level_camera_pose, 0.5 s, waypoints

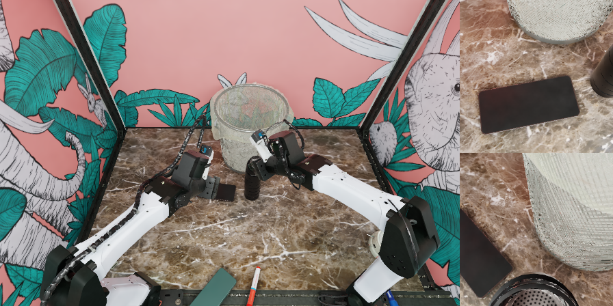R 92 682 527, -44 66 60, 80 0 59, 50. L -75 686 461, 24 72 66, 94 0 -34, 68. Camera 890, 0 77 64, 100 0 0
R523671382456566560580500559050 L481672365524572566594500466068

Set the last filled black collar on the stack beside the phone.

R523673382456568560580500559008
